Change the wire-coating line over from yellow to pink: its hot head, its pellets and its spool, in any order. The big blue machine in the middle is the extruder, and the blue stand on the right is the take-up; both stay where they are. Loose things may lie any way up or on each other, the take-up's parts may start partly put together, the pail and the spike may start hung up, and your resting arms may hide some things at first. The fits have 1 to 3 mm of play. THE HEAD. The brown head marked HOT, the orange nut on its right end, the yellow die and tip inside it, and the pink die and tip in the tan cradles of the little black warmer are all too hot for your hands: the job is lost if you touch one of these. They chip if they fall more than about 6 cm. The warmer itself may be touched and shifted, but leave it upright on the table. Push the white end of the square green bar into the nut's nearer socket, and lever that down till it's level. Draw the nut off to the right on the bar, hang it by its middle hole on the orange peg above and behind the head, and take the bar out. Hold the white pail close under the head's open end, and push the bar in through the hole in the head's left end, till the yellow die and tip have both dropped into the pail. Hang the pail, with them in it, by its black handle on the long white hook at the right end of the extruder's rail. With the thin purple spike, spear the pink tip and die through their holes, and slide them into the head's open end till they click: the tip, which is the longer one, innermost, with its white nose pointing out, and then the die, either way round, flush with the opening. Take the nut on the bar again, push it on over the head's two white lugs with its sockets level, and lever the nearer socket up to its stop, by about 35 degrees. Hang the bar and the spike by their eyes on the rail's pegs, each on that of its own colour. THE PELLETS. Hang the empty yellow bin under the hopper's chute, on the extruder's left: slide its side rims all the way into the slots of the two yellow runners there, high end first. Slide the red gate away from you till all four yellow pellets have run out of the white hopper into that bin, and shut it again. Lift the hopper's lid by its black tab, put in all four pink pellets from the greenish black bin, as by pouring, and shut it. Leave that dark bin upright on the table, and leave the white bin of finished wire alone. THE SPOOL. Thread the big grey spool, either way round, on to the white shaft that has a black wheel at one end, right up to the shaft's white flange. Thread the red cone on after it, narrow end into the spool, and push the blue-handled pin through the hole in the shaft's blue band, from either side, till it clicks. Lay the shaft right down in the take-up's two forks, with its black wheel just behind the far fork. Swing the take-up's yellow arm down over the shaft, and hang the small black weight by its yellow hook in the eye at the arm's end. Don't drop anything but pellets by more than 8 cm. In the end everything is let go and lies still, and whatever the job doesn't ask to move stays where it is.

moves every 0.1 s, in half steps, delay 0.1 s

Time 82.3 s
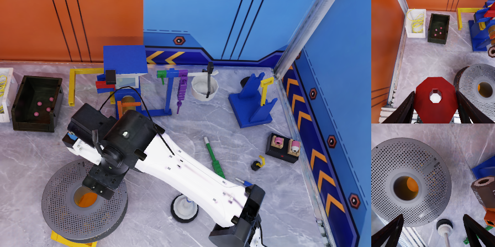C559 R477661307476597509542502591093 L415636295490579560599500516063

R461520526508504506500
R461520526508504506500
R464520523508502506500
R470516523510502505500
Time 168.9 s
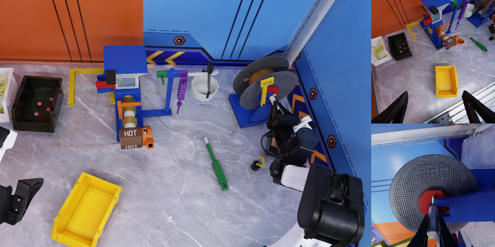C559 R599669373495504600490599496016 L443626293525573564593500464086

R496512501
R497510503
R496512501
R497512500
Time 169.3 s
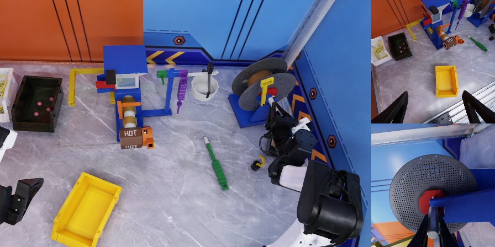C559 R599672373494504600490599496016 L443626293525573564593500464086

R497510500
R497512500
R496512501
R497514500
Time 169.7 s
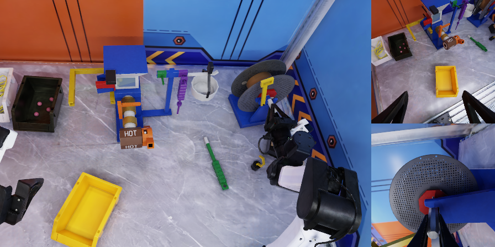C559 R599673373494503600491600497016 L443626293525573564593500464086

R497512500
R497510500
R497510500
R497510500
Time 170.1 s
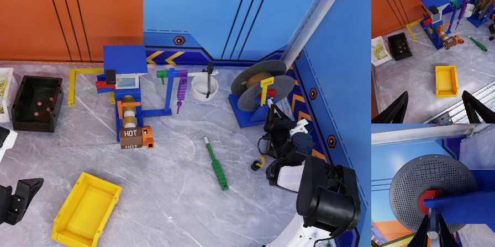C559 R598674373495501600491600498016 L443626293525573564593500464086

R497510500
R497508500
R497508500
R497508500
R497508500
R497508500
R497508500
R500508500
R500508500
R500508500
R500508500
R500508500
R500508500
R500508500
R500508500
R500506500
R500508500
R500506500
R500506500
R500506500
R500506500
R500508500494500502533
R500510500491500502533
